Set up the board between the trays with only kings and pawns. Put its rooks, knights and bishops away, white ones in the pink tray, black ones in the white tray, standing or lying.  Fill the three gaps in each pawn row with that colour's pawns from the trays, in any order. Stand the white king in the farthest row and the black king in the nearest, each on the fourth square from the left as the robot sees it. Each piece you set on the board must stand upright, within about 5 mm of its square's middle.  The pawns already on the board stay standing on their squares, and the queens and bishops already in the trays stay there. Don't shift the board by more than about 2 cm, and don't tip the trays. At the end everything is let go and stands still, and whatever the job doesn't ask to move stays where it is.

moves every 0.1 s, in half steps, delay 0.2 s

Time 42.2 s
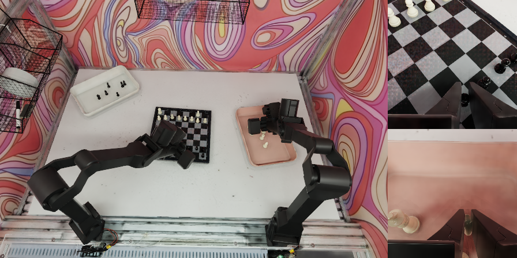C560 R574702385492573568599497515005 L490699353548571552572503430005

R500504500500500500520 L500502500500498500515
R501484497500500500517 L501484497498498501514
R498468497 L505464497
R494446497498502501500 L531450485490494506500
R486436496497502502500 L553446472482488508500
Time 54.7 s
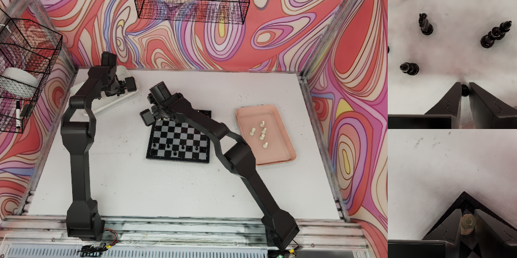C560 R462699398464572559584497555010 L412703422486590542597503526005

R502448499499500503491 L500436500502500499495
R502468499 L499464498
R500492500 L498488501
hold
hold
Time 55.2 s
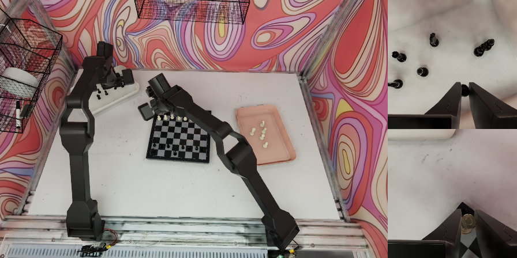C560 R462690398464572559584497555010 L412693422486589542596503526005

L501496502
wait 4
R512484498 L510490490
R529466498499500498491 L522480478
R562464495498498497491 L546484456500502500495
R588466494500496496491 L565496436498504501495
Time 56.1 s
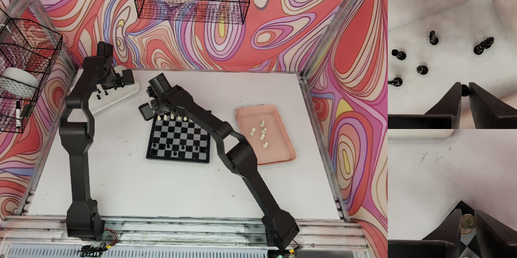C560 R464688398464573558584498554010 L414691420486590542597503526005

R616488494 L585506415498506501495
R630500494498496497491 L596504405497506499495
R636506492 L598500401500508500495
R637506494498500497491 L598502401500510500495
R634502493 L596502402500514500495
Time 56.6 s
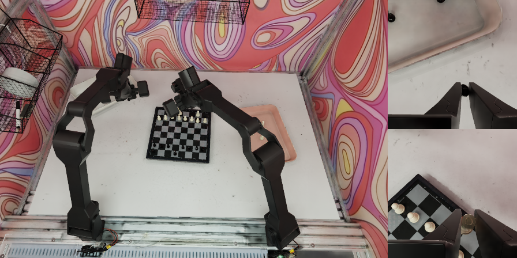C560 R492684396464575556582497557010 L435690400488590542598503521005

R634502493501502497491 L598504401500516500495
R633500492502504499491 L598502401500516500495
R636502492502506499491 L598502401500518500495
R634510493503508501491 L599500403500520500495
R636518492503508501491 L598502401500522500495
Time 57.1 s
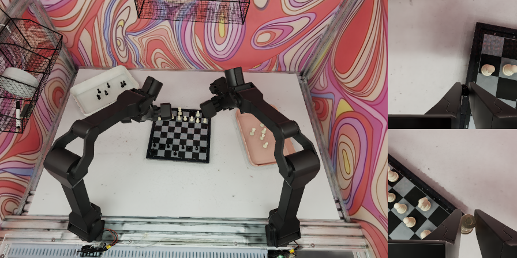C560 R526683395466575557584497554009 L460690375494590543600503507005

R622534493503508501491 L588504411502520499495
R607546495503508501491 L577508420502518499495
R571552496 L553508447503512501495
R546552500502502499491 L534508467501508502495
R519538501 L514518488
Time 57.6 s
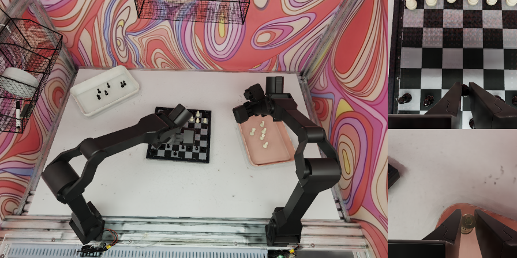C560 R555692394470573561588497547009 L481691354502589545599503490005

R507524501 L504532495
R500524500 L500534500
R498534501 L499530503
R500536500 L498522501
R500530500 L499514498
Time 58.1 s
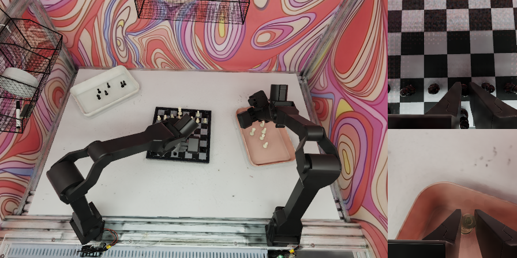C560 R557699394470573562588497547009 L482697353502589545599503489005

R500522500 L500506500500500500515
R500514500 L501502502500500500515
R500506500500500500518 L498486501500500500514
R500502500500500500518 L500466500
R500482500500500500516 L487452498500506500500
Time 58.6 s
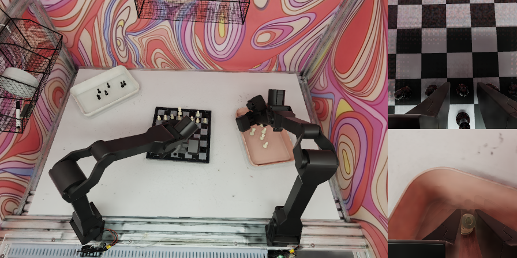C560 R557704394470573562588497547010 L482698353502589545599503489019

R499464498 L476452495497514499500
R486440496497500499500 L450472489501532497500
R471426498496500500500 L430494482503544498500
R440446499488498500500 L421512482509548500500
R413476501481498499500 L424516483512548498500
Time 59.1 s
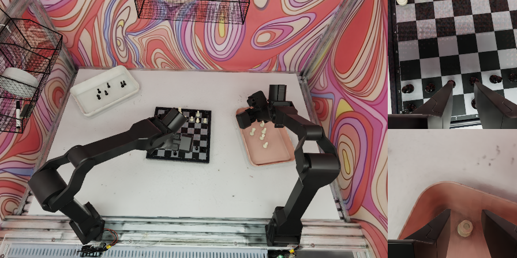C560 R554694394470574560588497547026 L473689351512589544595502470019

R385496500476498495500 L442518487511534499500
R372500501473500492500 L466512492509522500500
R368500501475502489500 L486506496504508500500
R366498502479502487500 L495502498
R382500502483502487500
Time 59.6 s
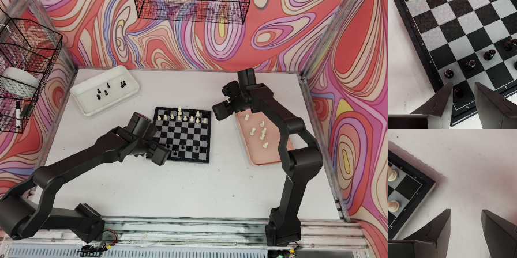C560 R523692394475587543588501548026 L461692349525585546585504447019

R395506502486502487500
R429508501490502490500
R457508501494502494500
R482504501
R494500501
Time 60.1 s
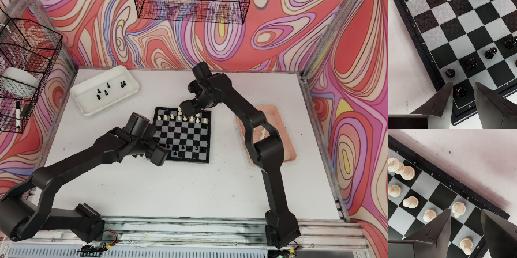C560 R504693394484592535588497548026 L461692348525585546585503447019

hold
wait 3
R501516502 L500514500
R500530500 L499528503
R500534500 L498536501
R500532500 L501532502
